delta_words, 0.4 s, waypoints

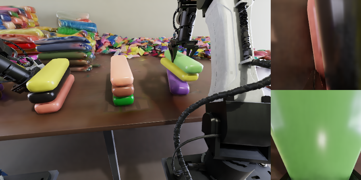R 213 163 559, 1 100 0, 99 -1 13, 70. L -364 244 420, 38 83 41, 89 -44 8, 1. Camera 265, -1 51 86, 100 1 0

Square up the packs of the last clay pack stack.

R left 8 away 8 tipnear 1 ccw 3 close 5 L right 22 up 6 away 5 tipaway 1 cw 3 tipright 1 open 1
